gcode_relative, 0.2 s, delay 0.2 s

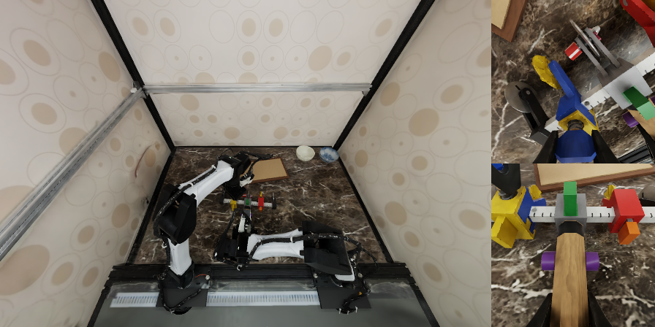R 194 61 56, 79 -6 -61, -9 -100 -2, 28. L 307 114 114, 1 1 -100, -74 -67 -2, 33. Camera -55 64 799, 63 -1 -77, -1 -100 0

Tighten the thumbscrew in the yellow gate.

T1 G91 G1 X0.0 Y0.0 Z0.0 A0.0 B0.0 C0.0 S0.0
T2 G91 G1 X0.0 Y0.0 Z0.0 A0.4 B0.1 C-8.2 S29.4
